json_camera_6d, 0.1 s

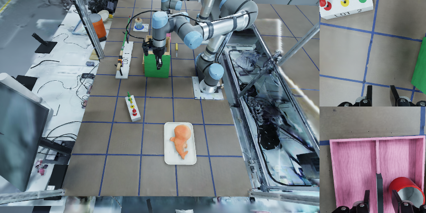R 39 -841 1528, -3 48 88, -4 87 -48, 32. L -10 -269 923, -4 49 87, -18 -86 47, 28. Camera 1014, 3 -48 -87
{"right": {"position": [0.039, -0.841, 1.528], "rotation": [0.999, 0.053, 0.009, -0.042, 0.875, -0.483], "gripper": 0.032}, "left": {"position": [-0.010, -0.269, 0.923], "rotation": [-0.983, 0.137, -0.119, -0.177, -0.862, 0.474], "gripper": 0.028}}

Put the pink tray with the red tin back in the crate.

{"right": {"position": [0.039, -0.833, 1.540], "rotation": [0.999, 0.040, 0.017, -0.027, 0.875, -0.483], "gripper": 0.032}, "left": {"position": [-0.010, -0.269, 0.923], "rotation": [-0.983, 0.137, -0.120, -0.178, -0.862, 0.475], "gripper": 0.028}}
